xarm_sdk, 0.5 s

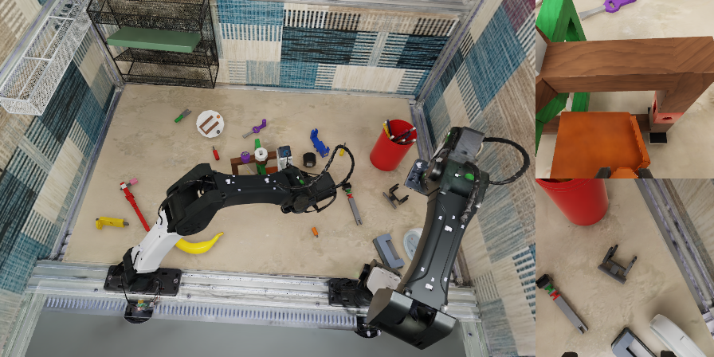R 219 -396 264, 47 -22 -85, -42 -91 0, 46. L 310 -57 92, 75 22 -63, 26 -96 -3, 15. Camera -184 -28 946, 49 1 -87, 6 -100 2
right.set_servo_cartesian([219.4, -396.0, 263.8, 179.9, -31.6, -25.0])
right.set_gripper_position(431)
left.set_servo_cartesian([310.2, -57.0, 91.6, -177.6, -51.2, 13.3])
left.set_gripper_position(145)

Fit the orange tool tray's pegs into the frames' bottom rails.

right.set_servo_cartesian([219.1, -395.9, 263.9, 179.9, -31.6, -25.0])
right.set_gripper_position(429)
left.set_servo_cartesian([316.0, -48.8, 93.9, -179.9, -50.8, 13.7])
left.set_gripper_position(0)
